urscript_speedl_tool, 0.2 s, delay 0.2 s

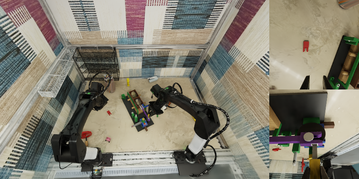R 104 741 362, -45 87 -22, 42 -2 -91, 15. L -226 701 427, 3 92 39, 68 -30 67, 20. Camera 889, 0 78 63, 100 0 0

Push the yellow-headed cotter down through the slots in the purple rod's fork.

speedl(in_tool([0.001, 0.002, -0.001, 0.00, 0.00, 0.00]), a=5) # right
rq_move(255) # right
speedl(in_tool([0.000, 0.000, 0.000, 0.00, 0.00, 0.00]), a=5) # left
rq_move(200) # left
